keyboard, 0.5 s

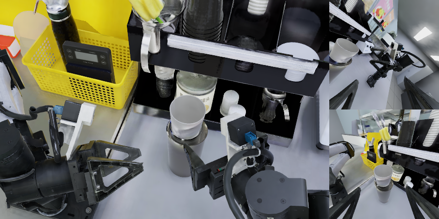R 83 516 312, -41 17 90, 91 -1 42, 91. L -50 493 258, 98 -6 19, 9 -73 -68, 91. Camera 770, 0 81 59, 100 0 0

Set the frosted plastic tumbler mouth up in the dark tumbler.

esc
